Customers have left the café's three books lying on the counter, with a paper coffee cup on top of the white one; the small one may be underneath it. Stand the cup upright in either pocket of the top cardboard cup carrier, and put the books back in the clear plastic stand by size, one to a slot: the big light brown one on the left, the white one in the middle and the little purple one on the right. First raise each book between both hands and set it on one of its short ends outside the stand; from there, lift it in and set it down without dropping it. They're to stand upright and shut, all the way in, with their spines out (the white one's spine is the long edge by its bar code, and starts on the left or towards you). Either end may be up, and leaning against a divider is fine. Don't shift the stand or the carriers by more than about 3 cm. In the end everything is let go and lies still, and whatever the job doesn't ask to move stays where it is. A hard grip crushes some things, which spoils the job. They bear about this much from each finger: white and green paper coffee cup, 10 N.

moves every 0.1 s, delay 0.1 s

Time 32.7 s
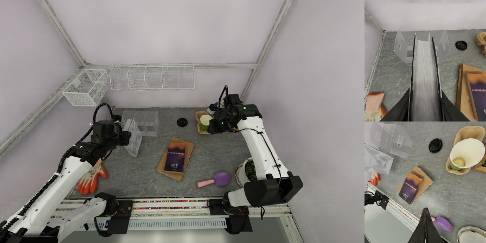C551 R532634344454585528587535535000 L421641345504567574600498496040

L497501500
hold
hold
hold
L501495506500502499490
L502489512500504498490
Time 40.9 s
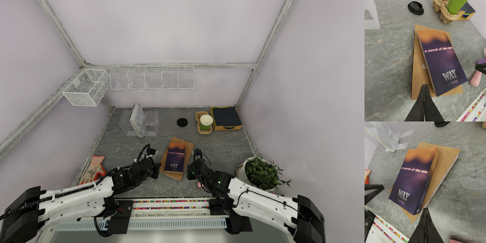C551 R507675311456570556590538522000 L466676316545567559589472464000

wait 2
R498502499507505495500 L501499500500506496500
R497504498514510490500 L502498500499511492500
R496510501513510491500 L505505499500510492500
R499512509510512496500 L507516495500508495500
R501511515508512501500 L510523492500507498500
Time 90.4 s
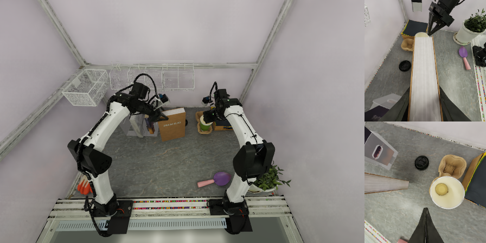C551 R532647374464585537588518544000 L476629366574565518527497404042

L446485474505473500490
L438479468507470501490
L437479469507469501490
L440486474507469501490
L440496478505469502490
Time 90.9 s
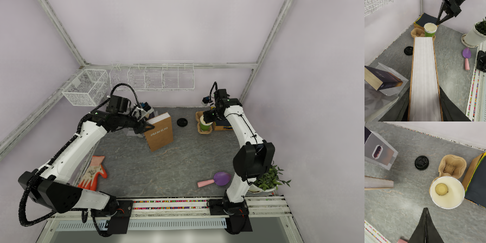C551 R532647374464585537588518544000 L456628350566565538554495416042

L440501481503469503490
L438502483503468504490
L437500488504468505490
L436500491504468505490
L436501499504467505490
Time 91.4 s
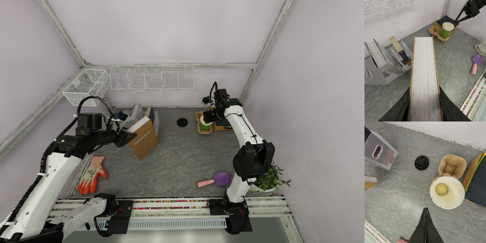C551 R532647374464585537588518544000 L435627336550563560579496439042

L435503505503467505490
L433504513503466505490
L431503518503465505490
L434504521502467506490
L436503524502469507490
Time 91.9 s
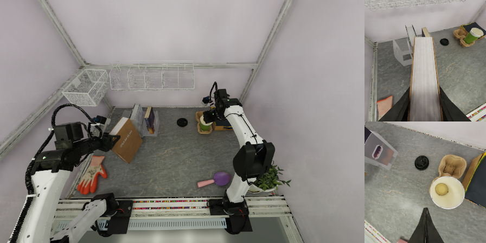C551 R532647374464585537588518544000 L413628333525563574596495472042

L453499523504478507490
L467496522504485507490
L477495519505490507490
L482494518505492507490
L482494517505493507490
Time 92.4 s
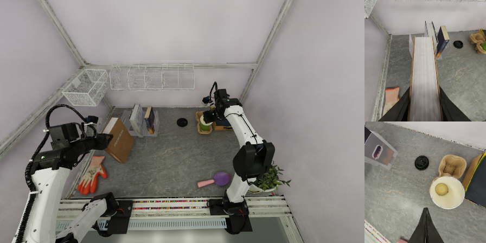C551 R532647374464585537588518544000 L404630335513565575599495488042

L482494517505493507490
L483493516504493507490
L484493512504494507490
L488493508504495506490
L492492505504496504490
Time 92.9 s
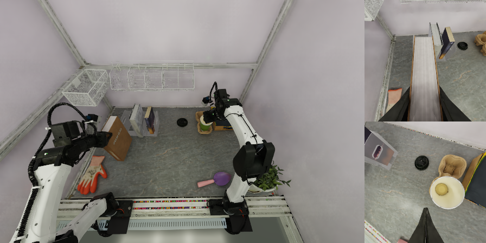C551 R532647374464585537588518544000 L401631338507564576600498492042

L495493503503498503490
L497493503503499502490
L499494502
L500494502
L500494502
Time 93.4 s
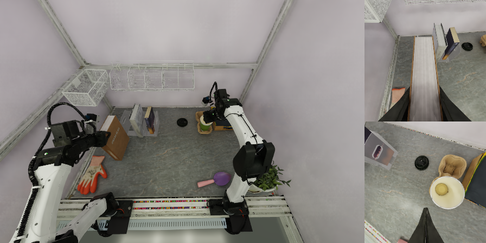C551 R532647374464585537588518544000 L399630339503564577600501495042

L500494502
L501488510503500500490
L500482517504499499490
L500472532505499499490
L501463544507499499490
L502466554508499500490
L502473558507499500490
L501483559506499500490
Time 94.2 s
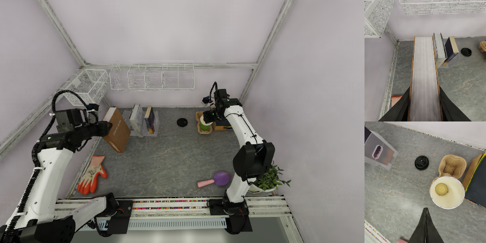C551 R532647374464585537588518544000 L400625351505563577600500494042

L500488558504498500490
L500487558505498500490
L500483558507498501490
L500486553508499501490
L500491547509499501490
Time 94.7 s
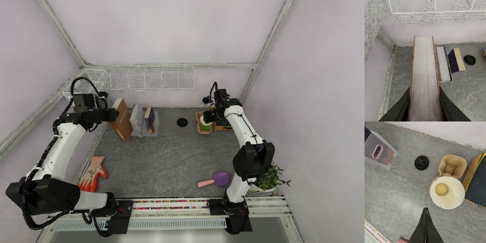C551 R532647374464585537588518544000 L401627373505565576600499494042

L500503531507499501490
L500514519504499500490
L500517510504499500490
L500520506503499500490
L500519504
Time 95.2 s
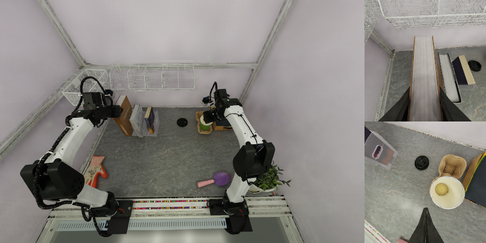C551 R532647374464585537588518544000 L401633383505563578600500494042

L500514504503499500490
L500503505505499501490
L500496506506499501490
L500492506506499501490
L500493504504499501490
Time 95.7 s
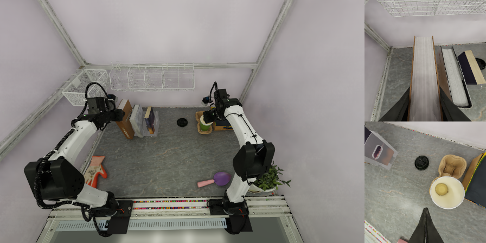C551 R532647374464585537588518544000 L401640383505563577600499494042

L500495502503499500490
L500496501
L500496501
L500495502
L499494502503500501490
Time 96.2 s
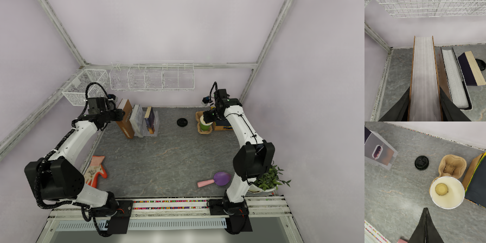C551 R532647374464585537588518544000 L401640383505563578600499494042

L499493503503500501490
L499493502503500501490
L499495503503500501490
L500498503503500500490
L500499503503500500490
L500499503503500500490
L500499501502500500514
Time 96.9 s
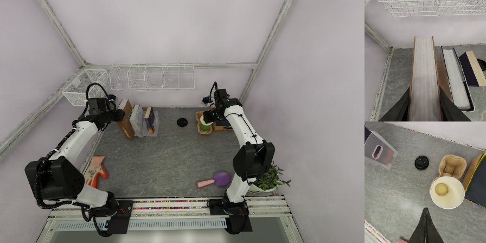C551 R532647374464585537588518544000 L401640383504563578600500495042

L500499499
L500502498499500500516
L501526489488500499500
L501548480478500498500
L500557470474500498500
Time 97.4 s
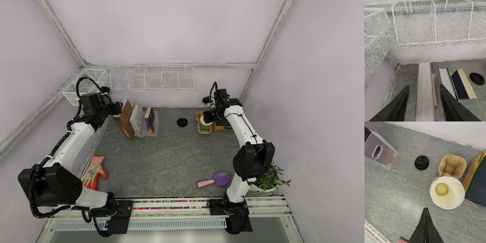C551 R532647374464585537588518544000 L401623387503543590600503495057

L500549456473500498500
L499541443473500498500
L499543431471500497500
L498552425468501497500
L496567418466501497500
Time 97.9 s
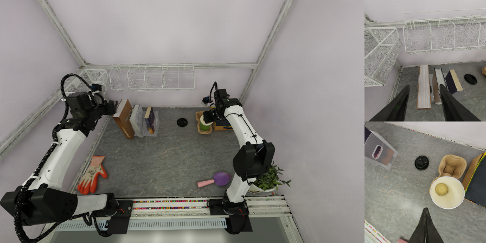C551 R532647374464585537588518544000 L401609375503536593600504495057

L496576415464501496500
L499584436463501496500
L501583461464501495500
L501587482464502495500
L500590489463501494500
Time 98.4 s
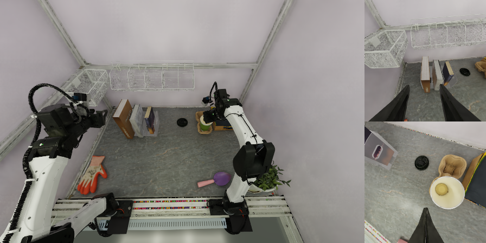C551 R532647374464585537588518544000 L400604353501535594600506496057

L500587489465501495500
L500584489466501495500
L500576487469501495500
L501559484474500496500
L503540482480500496500
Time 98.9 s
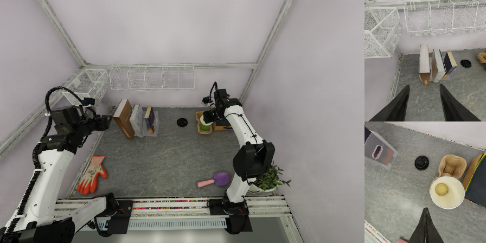C551 R532647374464585537588518544000 L400618355503550587600503495057

L504527482485500497500
L503522484488500498500
L502518487490500498500
L502515489492500498500
L502511492493500499500
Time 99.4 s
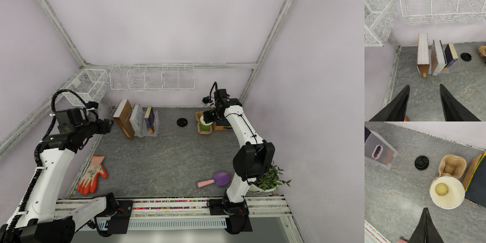C551 R532647374464585537588518544000 L400623352504558581600501494057

L501507494495500499500
L500504497
hold
L500498501
L500497502
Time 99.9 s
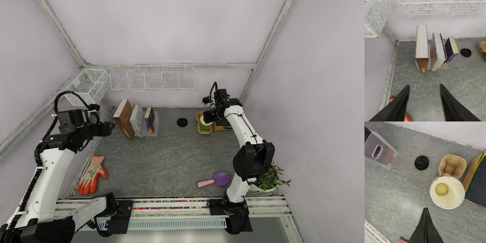C551 R532647374464585537588518544000 L400627350505563577600499494057

L500496502
L500496502
L500496501
L500495501
L500496501
L500497501
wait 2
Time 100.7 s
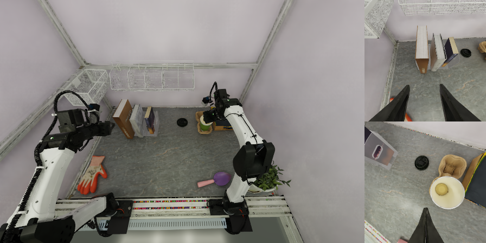C551 R532647374464585537588518544000 L400626350505563578600499494057

hold
hold
hold
hold
hold
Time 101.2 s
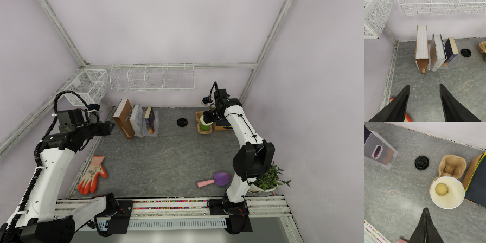C551 R532647374464585537588518544000 L400626350505563578600499494057

hold
hold
hold
hold
hold
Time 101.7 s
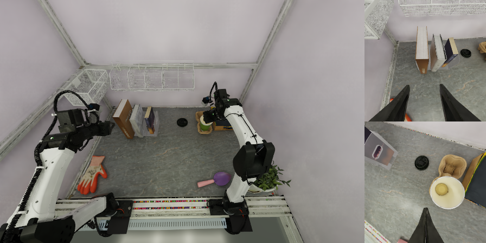C551 R532647374464585537588518544000 L400626350505562578600499494057

done
